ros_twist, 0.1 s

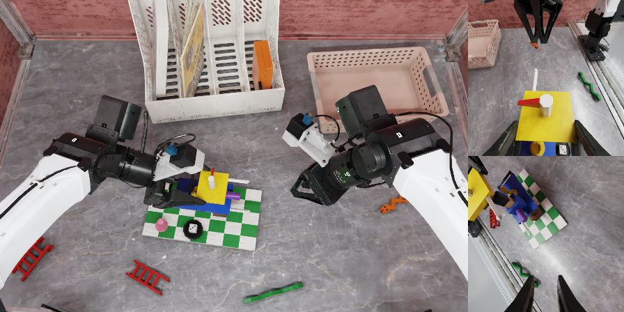R 261 -120 176, 3 54 -84, 67 -64 -39, 25. L 260 63 180, -7 -87 -50, -100 8 1, 58. Camera 12 -6 847, 42 1 -91, 2 -100 -1

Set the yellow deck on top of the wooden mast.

right_twist: {linear: {x: 0.000, y: 0.000, z: 0.000}, angular: {x: 0.00, y: 0.00, z: 0.00}}
right_gripper: {position: 0.025}
left_twist: {linear: {x: 0.000, y: 0.000, z: 0.000}, angular: {x: 0.01, y: 0.04, z: 0.01}}
left_gripper: {position: 0.017}
